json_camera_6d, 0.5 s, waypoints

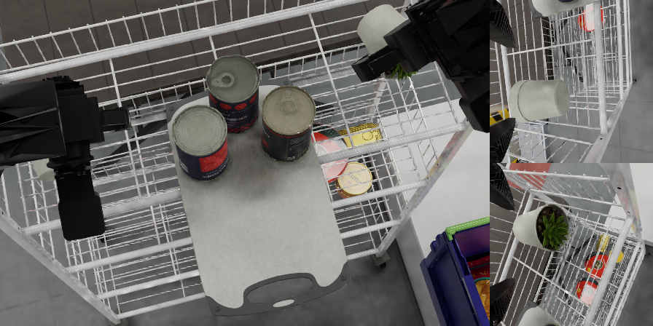R 201 -165 1063, -12 -8 99, -82 57 -5, 91. L -233 -43 1026, -19 1 98, -97 17 -19, 91. Camera 1093, 0 -33 -95
{"right": {"position": [0.201, -0.165, 1.063], "rotation": [0.562, 0.817, 0.131, -0.819, 0.572, -0.054], "gripper": 0.091}, "left": {"position": [-0.233, -0.043, 1.026], "rotation": [0.173, 0.985, 0.027, -0.967, 0.175, -0.187], "gripper": 0.091}}

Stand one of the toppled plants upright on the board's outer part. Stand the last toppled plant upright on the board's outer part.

{"right": {"position": [0.228, -0.175, 1.089], "rotation": [0.534, 0.844, 0.043, -0.845, 0.534, 0.015], "gripper": 0.091}, "left": {"position": [-0.265, -0.039, 1.044], "rotation": [0.290, 0.957, -0.029, -0.918, 0.269, -0.291], "gripper": 0.091}}
